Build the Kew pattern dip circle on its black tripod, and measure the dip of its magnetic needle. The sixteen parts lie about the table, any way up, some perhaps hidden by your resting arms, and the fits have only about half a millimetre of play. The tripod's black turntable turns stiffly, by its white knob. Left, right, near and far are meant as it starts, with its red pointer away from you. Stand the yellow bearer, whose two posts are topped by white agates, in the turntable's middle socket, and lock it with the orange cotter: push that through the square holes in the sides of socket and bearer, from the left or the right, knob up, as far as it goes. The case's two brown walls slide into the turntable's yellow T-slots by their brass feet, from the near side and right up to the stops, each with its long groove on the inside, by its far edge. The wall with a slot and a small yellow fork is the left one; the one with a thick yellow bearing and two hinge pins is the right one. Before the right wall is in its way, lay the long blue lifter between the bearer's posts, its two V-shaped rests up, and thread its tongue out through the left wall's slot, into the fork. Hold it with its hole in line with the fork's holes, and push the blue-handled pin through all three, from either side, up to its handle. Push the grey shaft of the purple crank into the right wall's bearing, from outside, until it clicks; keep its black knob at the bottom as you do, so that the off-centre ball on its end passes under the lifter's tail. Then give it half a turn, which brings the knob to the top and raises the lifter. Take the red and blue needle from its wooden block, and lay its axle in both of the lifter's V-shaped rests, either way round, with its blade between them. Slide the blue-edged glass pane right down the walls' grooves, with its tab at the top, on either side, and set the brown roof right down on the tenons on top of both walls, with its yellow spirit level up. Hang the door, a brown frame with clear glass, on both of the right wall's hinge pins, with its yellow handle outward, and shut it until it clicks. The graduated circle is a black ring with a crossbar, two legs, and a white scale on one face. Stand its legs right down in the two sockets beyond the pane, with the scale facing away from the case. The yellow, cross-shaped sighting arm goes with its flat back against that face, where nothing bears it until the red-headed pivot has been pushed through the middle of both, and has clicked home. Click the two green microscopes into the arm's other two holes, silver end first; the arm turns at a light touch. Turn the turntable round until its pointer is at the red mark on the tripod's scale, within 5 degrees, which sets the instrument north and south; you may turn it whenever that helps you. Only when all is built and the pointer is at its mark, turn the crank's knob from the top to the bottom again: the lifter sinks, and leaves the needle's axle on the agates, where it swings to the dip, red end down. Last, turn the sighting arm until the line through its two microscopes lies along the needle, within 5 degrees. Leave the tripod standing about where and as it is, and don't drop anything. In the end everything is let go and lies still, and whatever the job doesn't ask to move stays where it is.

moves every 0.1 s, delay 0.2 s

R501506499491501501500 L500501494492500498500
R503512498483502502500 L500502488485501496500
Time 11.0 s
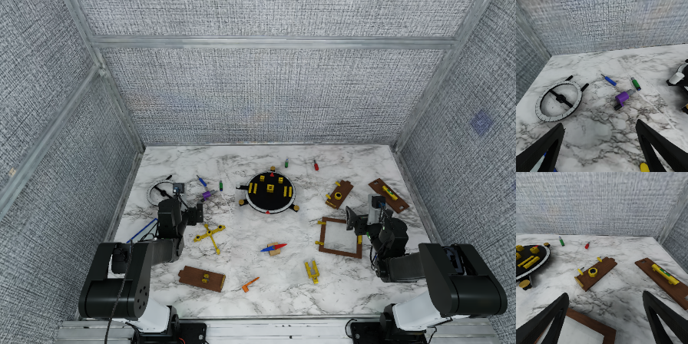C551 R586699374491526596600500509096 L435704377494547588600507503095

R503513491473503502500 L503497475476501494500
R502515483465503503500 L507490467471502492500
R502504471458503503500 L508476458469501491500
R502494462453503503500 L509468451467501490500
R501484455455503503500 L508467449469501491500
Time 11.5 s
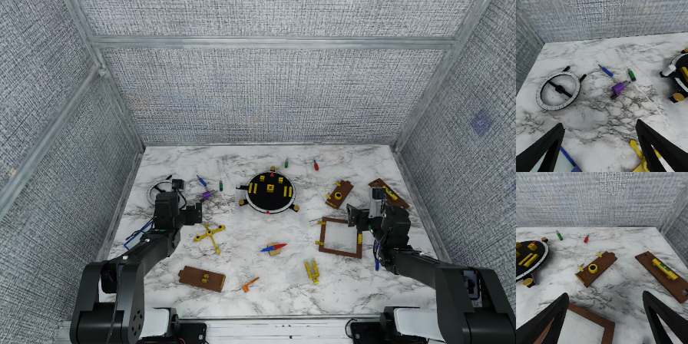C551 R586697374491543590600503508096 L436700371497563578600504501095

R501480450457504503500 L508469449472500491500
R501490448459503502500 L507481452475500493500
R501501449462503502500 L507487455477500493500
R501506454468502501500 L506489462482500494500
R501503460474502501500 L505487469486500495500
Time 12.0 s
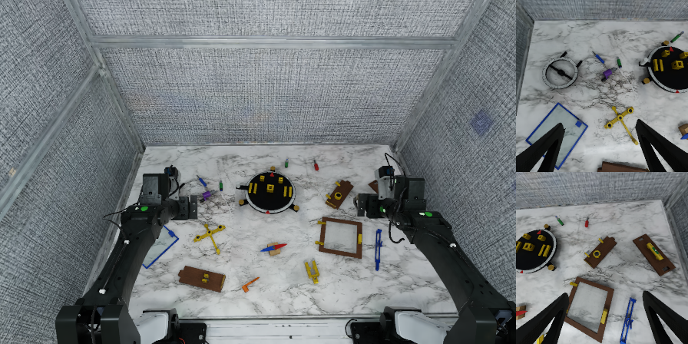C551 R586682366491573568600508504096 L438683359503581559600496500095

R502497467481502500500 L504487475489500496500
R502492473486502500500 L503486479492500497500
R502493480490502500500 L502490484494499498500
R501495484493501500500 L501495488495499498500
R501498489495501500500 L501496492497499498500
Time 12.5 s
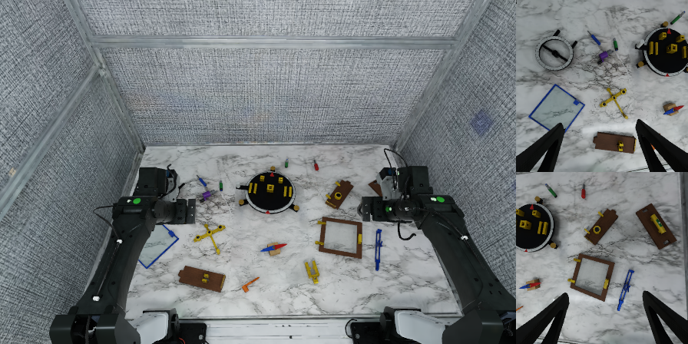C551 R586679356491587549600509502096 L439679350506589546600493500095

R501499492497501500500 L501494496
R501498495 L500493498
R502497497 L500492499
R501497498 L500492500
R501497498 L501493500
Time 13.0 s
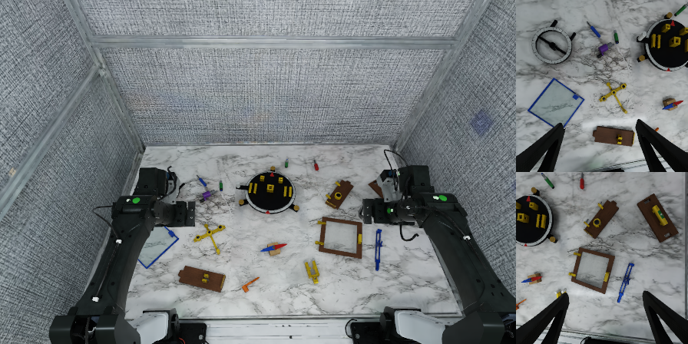C551 R586679353491589545600510501096 L439680348506591542600493500095

R502496498 L501496500
R502497499
R501497499
hold
hold
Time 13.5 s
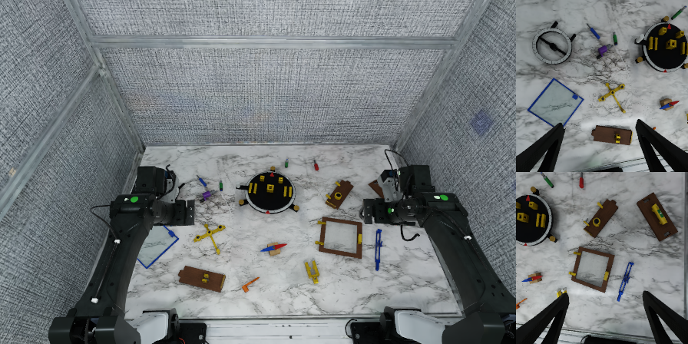C551 R586679352491589544600510501096 L440678348508590542600491501095

hold
hold
hold
hold
hold
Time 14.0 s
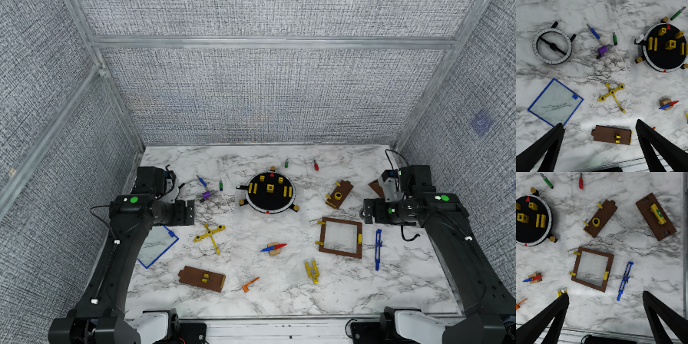C551 R586679352491589544600509500096 L440678348508590543600491501095

R490505498495499503500 L508501511507506499500
R481509495491497505500 L517503521513511498500
R471517490484495506500 L519504534522515496500
R463526486478494506500 L518506542527517495500
R451536478469492504472 L524514546531522494500
R441542472462491503472 L530519548535526494500
R437546467459491499484 L531519540534526496500
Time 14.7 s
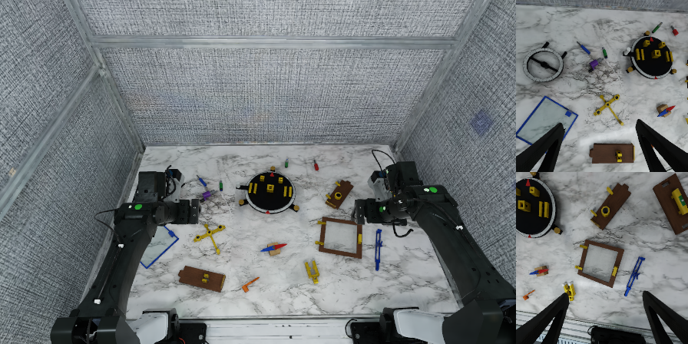C551 R578682350487594532599513504090 L444681355517581556598487488095

R438546463459491495500 L529514533533525497500
R448540461464493492500 L524504526531521498500
R456533463468494491500 L521499521529518499500
R467527466473496491500 L518498515525515500500
R473523469476497490500 L516500510521514501500
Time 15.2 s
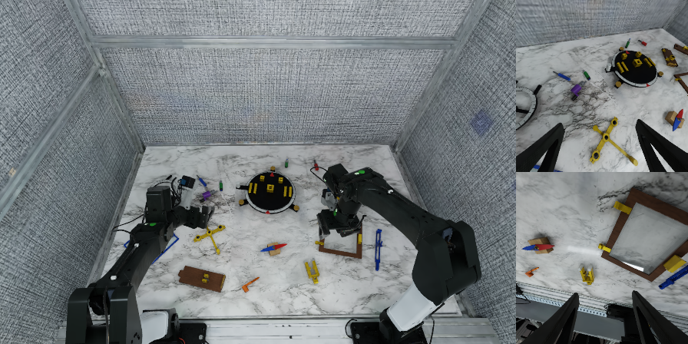C551 R553699342490599487598512515069 L452692366538560570591488461095

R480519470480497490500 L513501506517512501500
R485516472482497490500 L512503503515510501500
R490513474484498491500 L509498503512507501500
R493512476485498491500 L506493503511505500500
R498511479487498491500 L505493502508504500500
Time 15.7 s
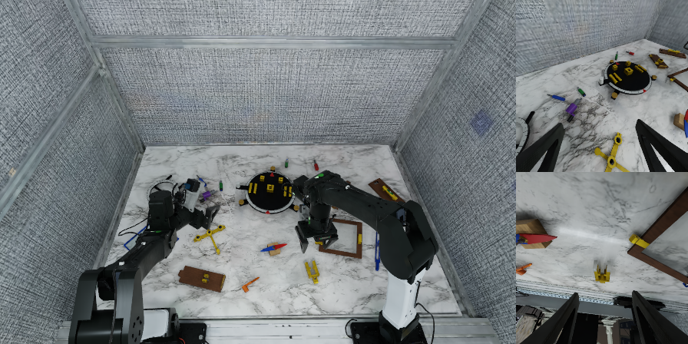C551 R542706335501595467598506519069 L456692369548545575585497448095

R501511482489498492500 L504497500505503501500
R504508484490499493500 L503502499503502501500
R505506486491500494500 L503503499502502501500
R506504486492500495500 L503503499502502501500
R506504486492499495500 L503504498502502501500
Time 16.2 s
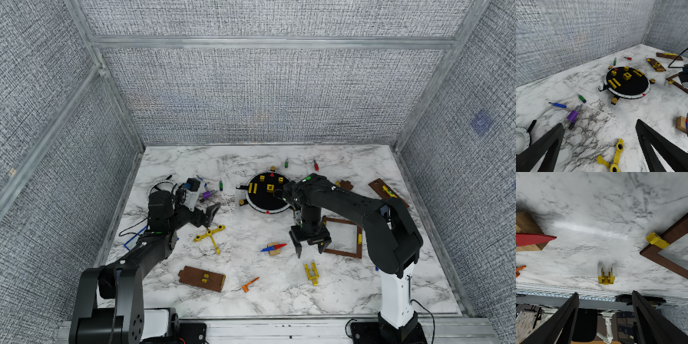C551 R539709333506592462598502521069 L457690371550540577584499446095

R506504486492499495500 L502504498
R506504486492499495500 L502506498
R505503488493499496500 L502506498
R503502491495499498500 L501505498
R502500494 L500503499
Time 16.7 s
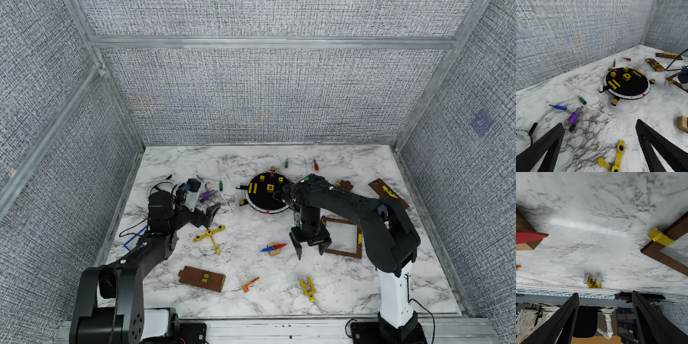C551 R540710331509591459598500521069 L457690371550538578584501445095

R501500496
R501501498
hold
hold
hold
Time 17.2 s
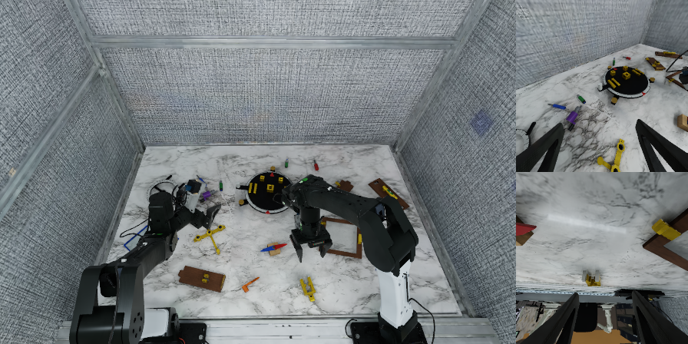C551 R540710330510589456598500521069 L457691370550539577583501445095

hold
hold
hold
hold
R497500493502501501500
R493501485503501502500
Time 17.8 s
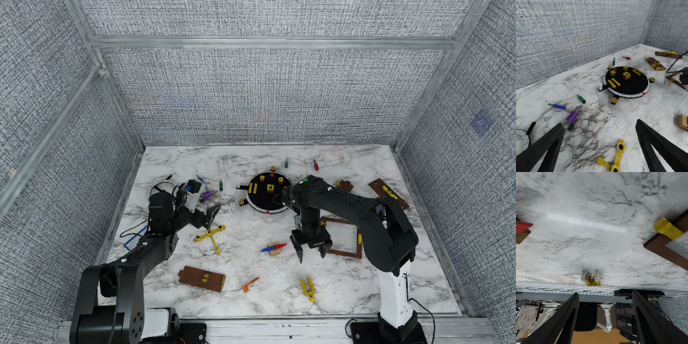C551 R540710329510589455598500522069 L457691370550539577583501445095

R490499476503500502500
R486493475505499504500
R486489479507499505500
R488490482506500505500
R491492486505501503500
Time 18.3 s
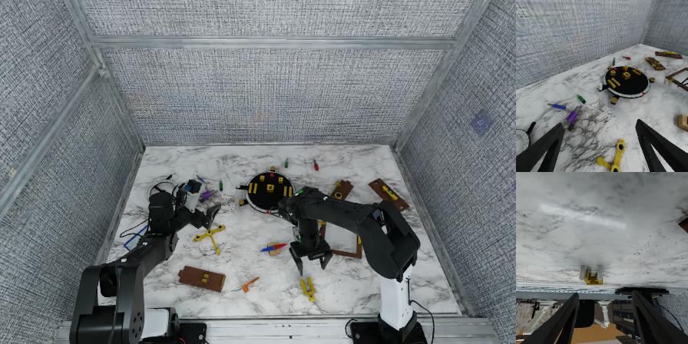C551 R540712319514587453597499526069 L457691370550539577583501445095

R492494488505501503500
R492494492504501502500
R492493495503501502500
R493493500504502502500
R494493502504502502500
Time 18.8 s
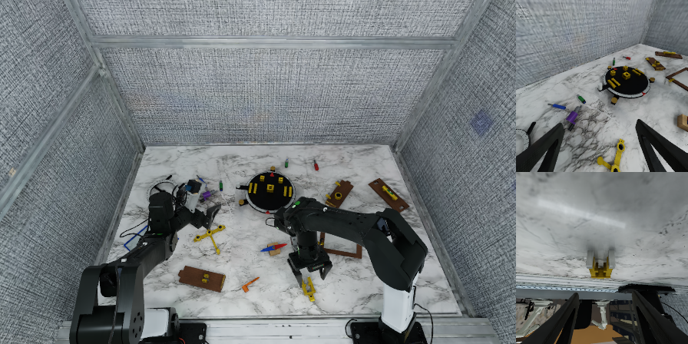C551 R538711312515587454596498529069 L457691370550539577583501445095

R495493503504502502500
R495493504504502503500
R495493504504502503500
R495493504504502503500
R495494504503501502500
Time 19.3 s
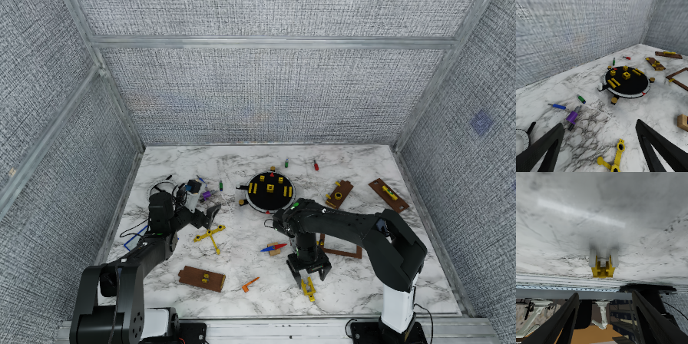C551 R538711311516587454596498529069 L457691370550539577583501445095

R496495504503501502500
R496497503
R498498502
R498499502
R499500502
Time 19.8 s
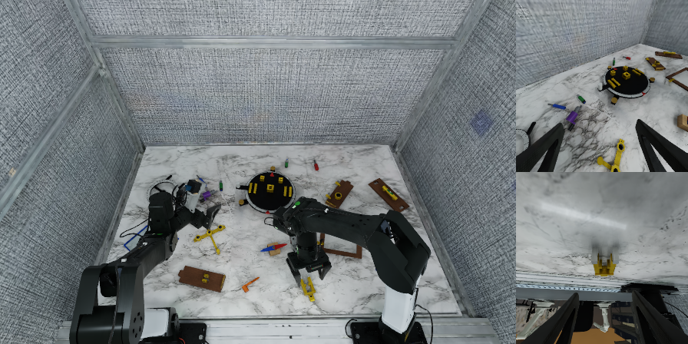C551 R537709312514589456596499527069 L457691370550539577583501445095

hold
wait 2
R501511497499500499500
R503522493497500498500
R505529490497499498500
R507533488496499497500
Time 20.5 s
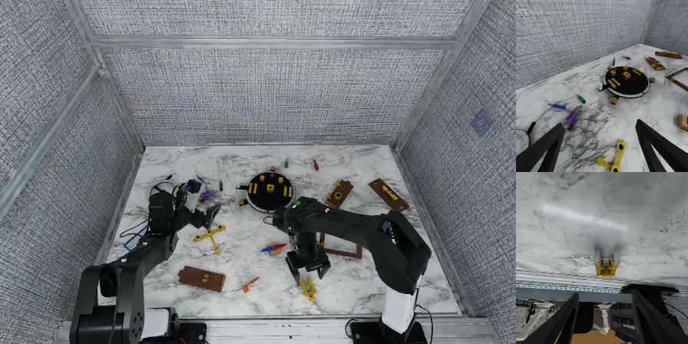C551 R536710313512590458596500527069 L457691370550539577583501445095

R505532490497500497500
R504531493497500498500
R502523495499501499500
R501516496500501500500
R501512496
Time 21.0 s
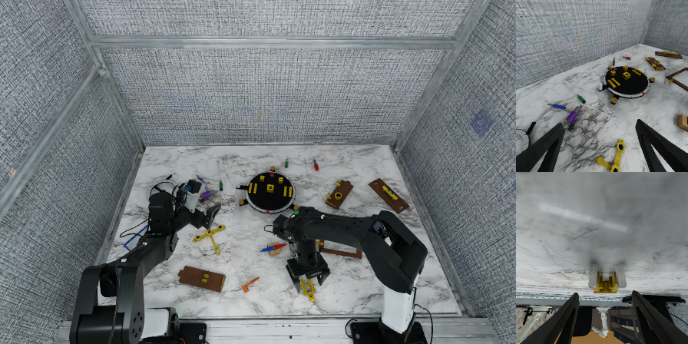C551 R537718310513589457596499528069 L457691370550539577583501445095

R502510495
R504508495
R505507494497500498500
R505506494497500498500
R505506494497500498500
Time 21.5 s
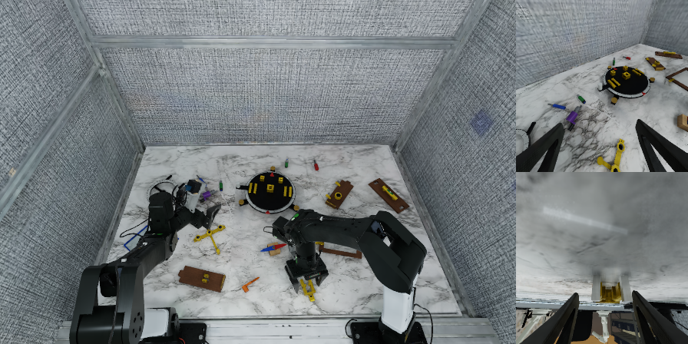C551 R536720311511591459596500528069 L457691370550539577583501445095

R505506494497500498500
R505505494497500498500
R503504496
R502503497
R501503498
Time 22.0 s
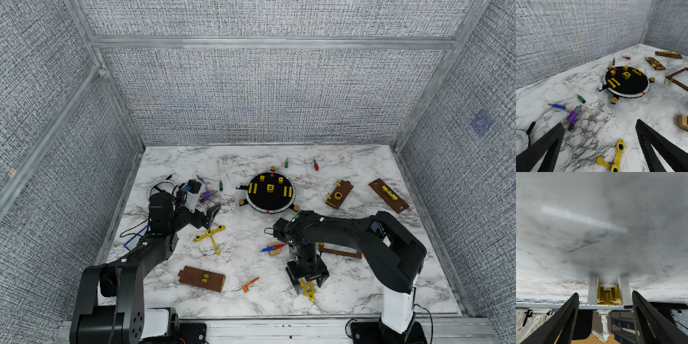C551 R537721310512590458596500528069 L457691370550539577583501445095

R501501499
hold
hold
hold
R500500500500500500460
R500500500500500500460
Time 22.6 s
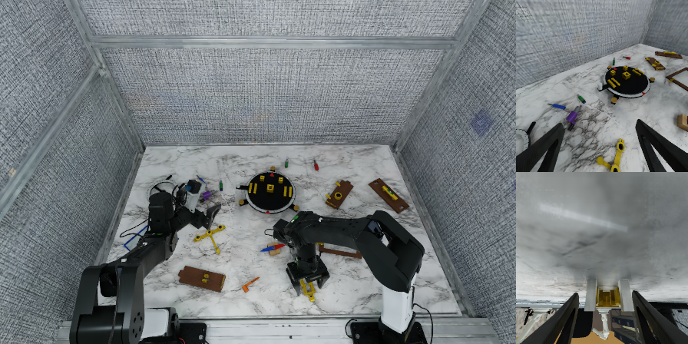C551 R538722309513589457596500528069 L457691370550539577583501445095

R500500500500500500469
R500500500500500500485
R500500500500500500486
R500500500500500500486
R498493502501500501490
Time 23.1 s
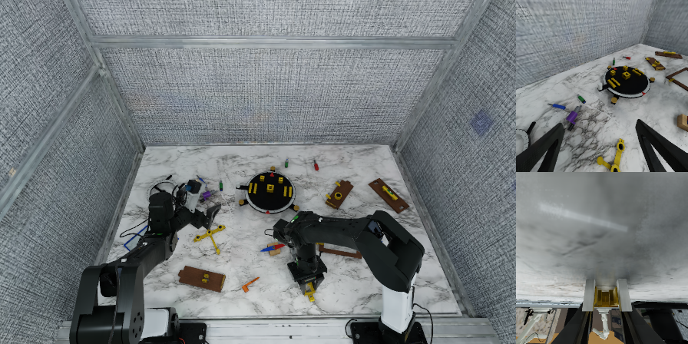C551 R538722309513589457596500528034 L457691370550539577583501445095

R495486505502500502490
R496482504
R498478502501500501490
R502473499
R504468497500500500490
R499460503501498506490
R494454509501495511490
R477463535504490525490
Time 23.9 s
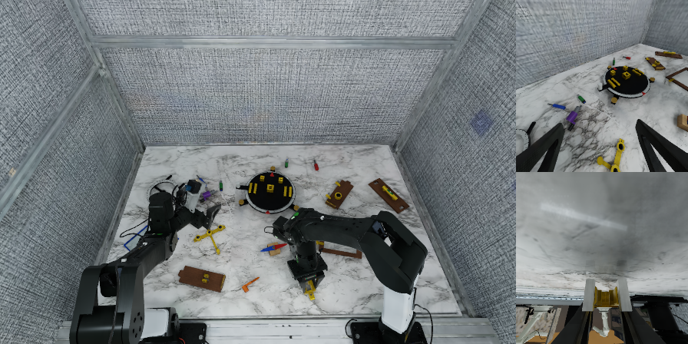C551 R537717309513589456596500528034 L457691370550539577583501445095

R463474557508486537490
R458480576513483545490
R455484583517480548490
R456483587523477548490
R456478590529475549490
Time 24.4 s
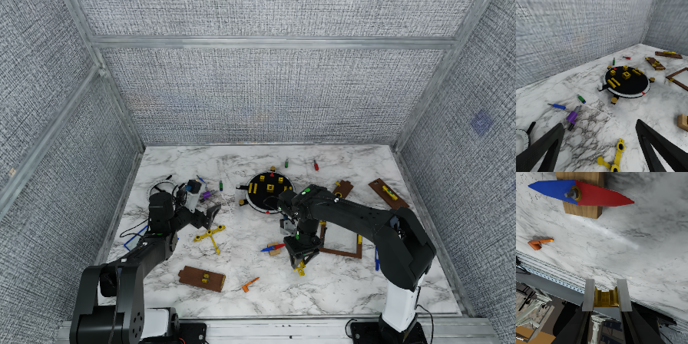C551 R528707327486592463588528538034 L457691370550539577583501445095

R460472591535474547490
R462468593540474545490
R467465592544474542490
R471462591547475540490
R477461585547477535490
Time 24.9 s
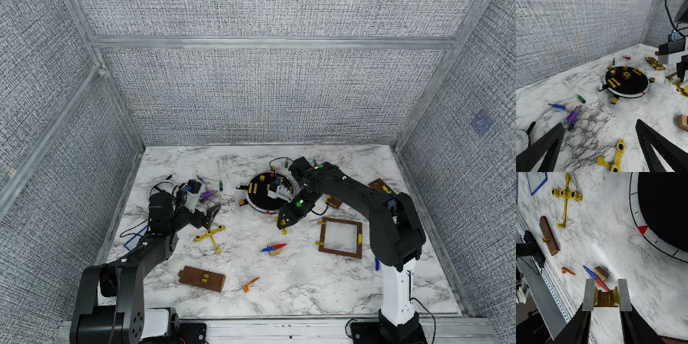C551 R515702362444581485550548572034 L457691370550539577583501445095

R482461579547480531490
R486462568543483525490
R489464559540485522490
R490467550536488518490
R491470544532490516490
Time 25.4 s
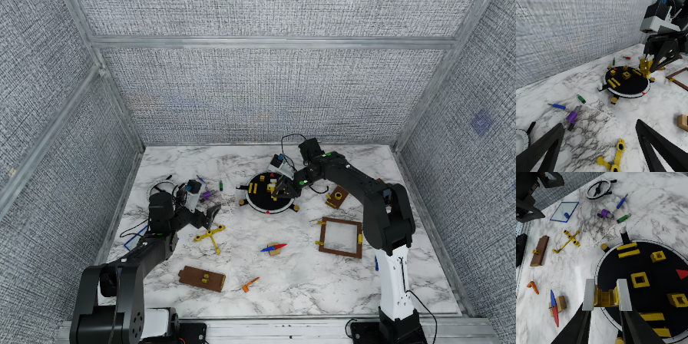C551 R511697387424565502523525594034 L457691370550539577583501445095

R493488530523493511490
R495504519515494508490
R497509511510496506490
R499510507507497505490
R498503506506498505490
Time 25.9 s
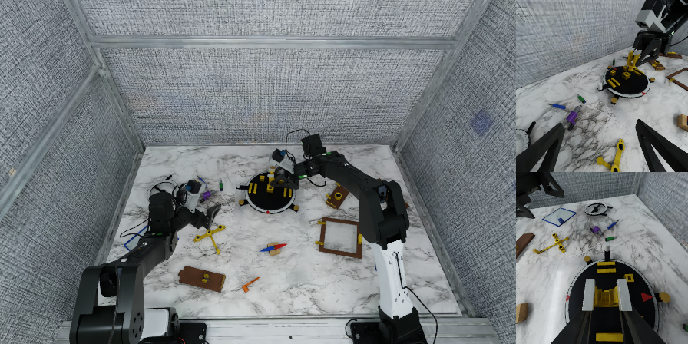C551 R509697397417555509513505599034 L457691370550539577583501445095

R496494507506498506490
R496493507506498505490
R497492506505499504490
R498492506505499504490
R498492506505499504490
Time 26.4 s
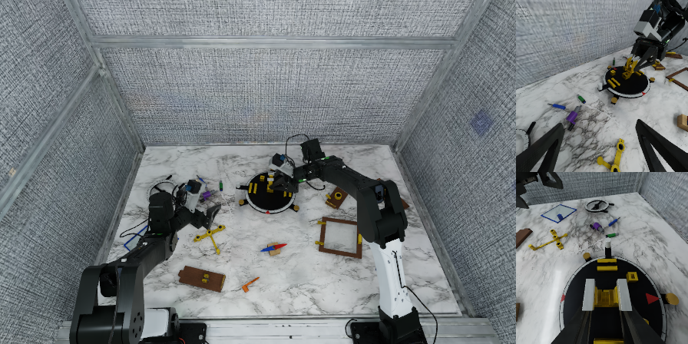C551 R509701397416554508512504599034 L457691370550539577583501445095

R498492506505499504490
R498492506504499504490
R498493505504499504490
R499494504503499503490
R500496503
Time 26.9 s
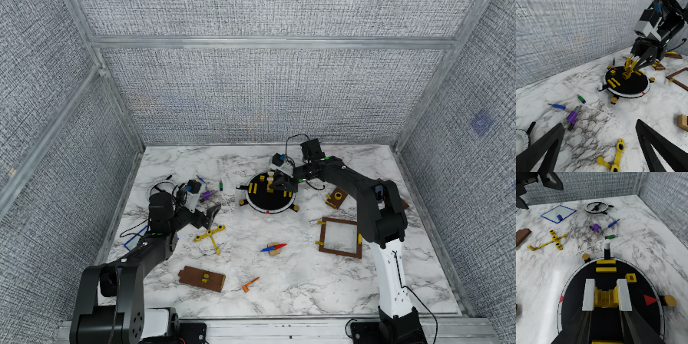C551 R508700398415553509512502599034 L457691370550539577583501445095

R501498502
R501499502
R501500501
hold
hold
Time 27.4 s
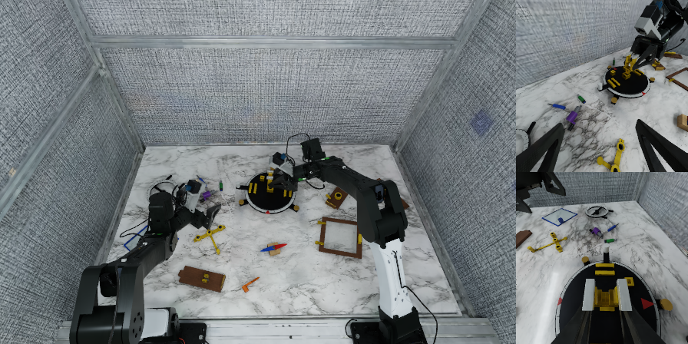C551 R508699398414550509511500599034 L457691370550539577583501445095

hold
R500485501501500501490
R499471501503499502490
R499468500503499502490
R499468499503500501490
R502484499501502500490
R505496500501504500490
R505503501501503500490
R504508501
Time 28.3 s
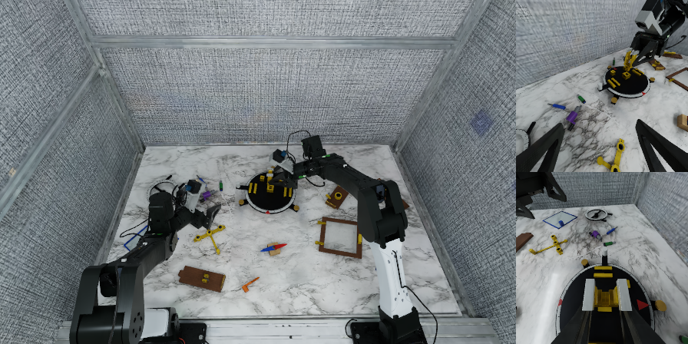C551 R507697399414550510511500599034 L457691370550539577583501445095

R502499504503502500490
R501497504503501500490
R501497502
R501498502
R501499501
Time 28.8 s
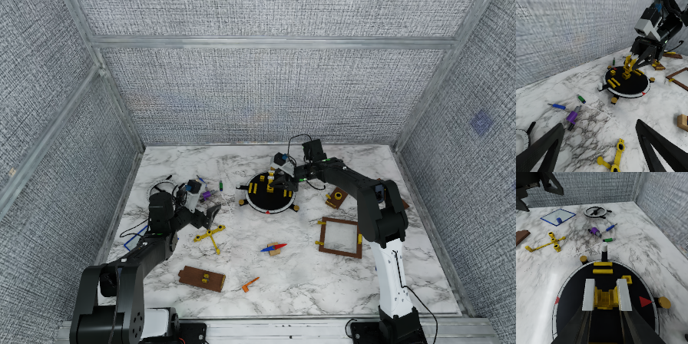C551 R508700399414549510512500599034 L457691370550539577583501445095

R501500501
hold
R501501501
hold
hold
hold
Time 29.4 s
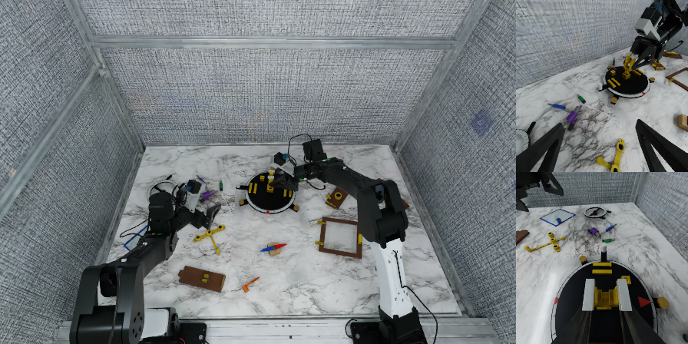C551 R508700399413549511512499599034 L457691370550539577583501445095

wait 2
R500501499
R498501498
R498501499
R498499500
R498498500
R498499500
R498499499
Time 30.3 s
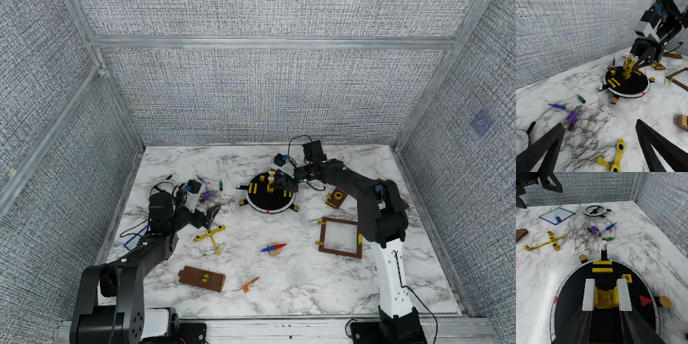C551 R509701399414549511512499599034 L457691370550539577583501445095

R498500499
R498500499
R498500499
R498501499
R498501499
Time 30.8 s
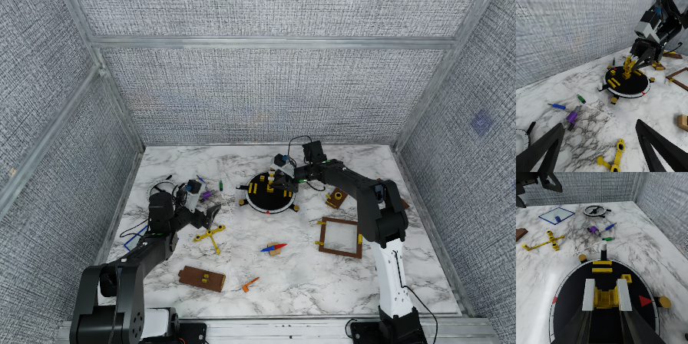C551 R509701399414549511512498599034 L457691370550539577583501445095

R498501499
R498502499
R498503499
R498504499
R499505500
R500507500
R500509501
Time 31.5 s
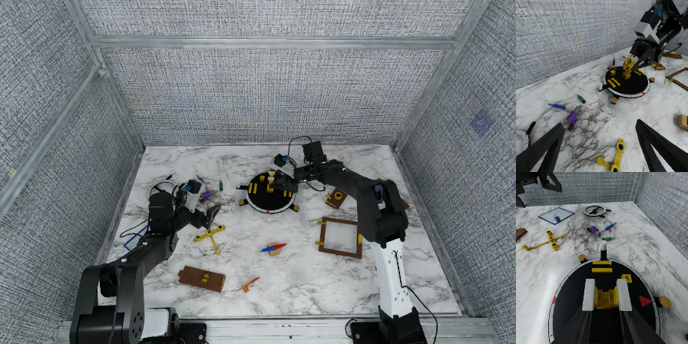C551 R508702399414549512512498599034 L457691370550539577583501445095

R500511501
R500512501
R500513501
R499512501
R499510501
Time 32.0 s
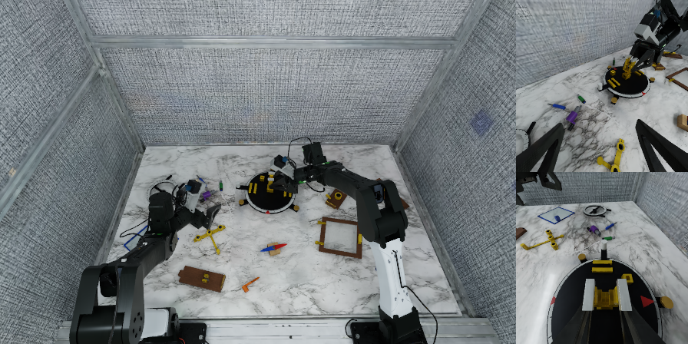C551 R508703399413549512512498599034 L457691370550539577583501445095

R499508501
R500507501
R500506501
R500506501
R499505501
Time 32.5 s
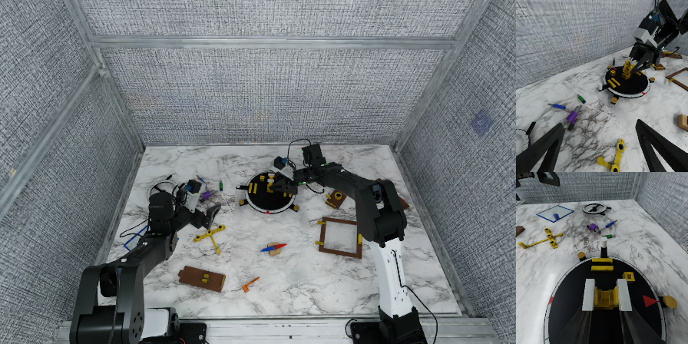C551 R508704399414549512512498599034 L457691370550539577583501445095

R499505501
R500505501
R500503501
hold
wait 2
R501506500499501499490 L507499496496500500500
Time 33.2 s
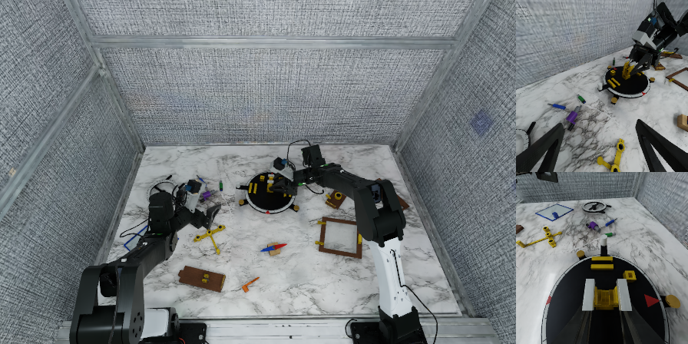C551 R508706399414549511513499599034 L457691370550539577583501445095

R502511499498501498490 L514499493491501501500
R503516497496502497490 L520507484484502503460
R504519496495502496490 L523516475479502504460
R505521496495502496490 L529530459471503509463
R506523495494502495490 L534540447464504513484
R504518496495501496490 L537545435460507521491
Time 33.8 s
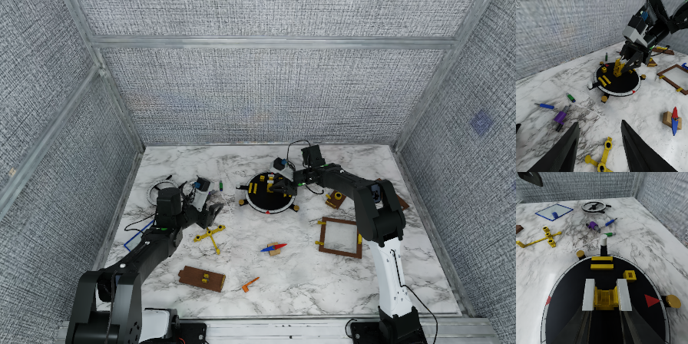C551 R508706399414549512513499599034 L464691367553549569580496441052

R503514497497501497490 L535547428459508527500
R501507498499500499490 L528543426464509531500
R499500500500500501490 L520540427469509533500
R500500500500500500520 L509531434476508533500
R500501500501500500520 L504522443482508531500
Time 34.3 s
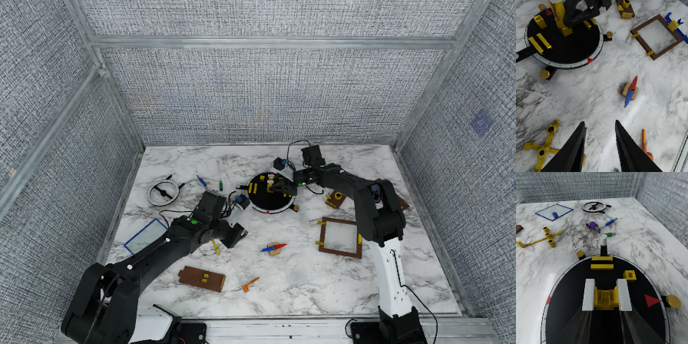C551 R508706399414549512513499599034 L485701344546583532570489429040

R508495498500499501516 L498516454488506527500
R515489495 L495513460491505525500
R519486492498498501500 L492511467493504522500
R522483489498498502500 L492509472495504519500
R526473494501501502500 L490507478496503516500
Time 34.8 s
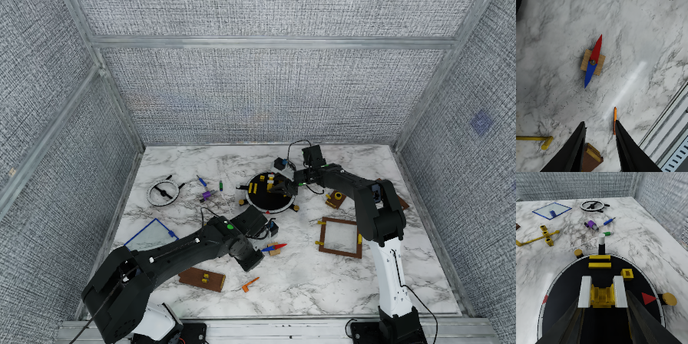C551 R510707400414550513514498599052 L494706326522597511559496420040

R528462501505504502500 L489506480497502515500
R542452499507514503500 L489507484497502512500
R555449494508522503500 L490509485497502509500
R567451480507530504500 L488509489497501507500
R571450478508534505500 L488507492497500506500
